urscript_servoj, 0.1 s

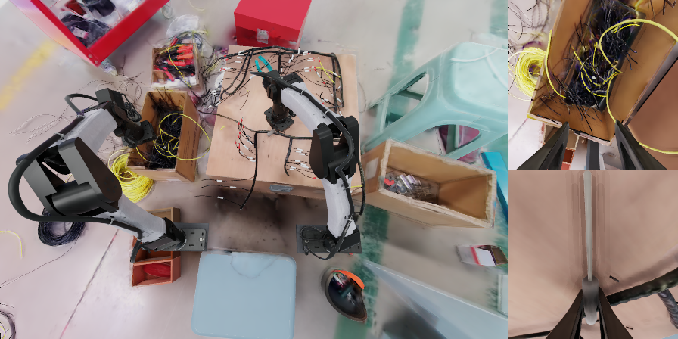R joints 23 139 118 -70 0 74, 428 -85 311, -2 0 -100, -77 -64 2, 16. L joints 22 110 75 -44 0 0, 364 419 331, 18 8 -98, 37 -93 0, 54. Camera 54 -1 1011, 28 0 -96, 1 -100 0
servoj([0.4101, 2.4325, 2.0639, -1.2298, 0.0081, 1.2922]) # right
rq_move(210) # right
servoj([0.3849, 1.9238, 1.3099, -0.7646, 0.0029, 0.0058]) # left
rq_move(105) # left

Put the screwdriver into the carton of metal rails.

servoj([0.4077, 2.4284, 2.1567, -1.3291, 0.0051, 1.2906]) # right
rq_move(255) # right
rq_move(101) # left
